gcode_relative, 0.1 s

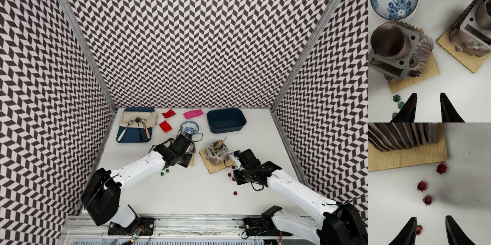R 209 -207 72, 31 9 -95, 27 -96 0, 37. L 288 64 126, 44 -28 -85, -47 -88 4, 36. Camera -115 61 899, 63 1 -78, 0 -100 -1

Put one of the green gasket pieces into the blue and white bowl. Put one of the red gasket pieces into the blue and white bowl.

T1 G91 G1 X0.1 Y0.0 Z0.3 A0.0 B0.0 C0.0 S36.4
T2 G91 G1 X-4.9 Y20.5 Z-10.1 A1.5 B1.8 C2.6 S35.8
